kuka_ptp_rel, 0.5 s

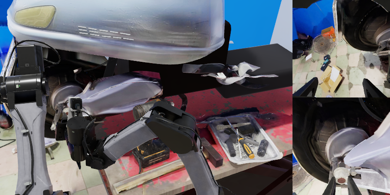R joints 74 113 71 46 55 10, 272 229 245, 94 33 2, 33 -92 -22, 21. L joints 8 49 96 -81 -23 17, 154 323 403, 68 50 -53, 27 -85 -46, 79. Camera -580 11 884, 83 -4 -56, -5 -100 0

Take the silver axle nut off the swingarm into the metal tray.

R: PTP_REL {A1 -0.14, A2 -0.41, A3 -0.37, A4 0.18, A5 -0.33, A6 0.10}
R: GRIP(0.0)
L: GRIP(79.5)
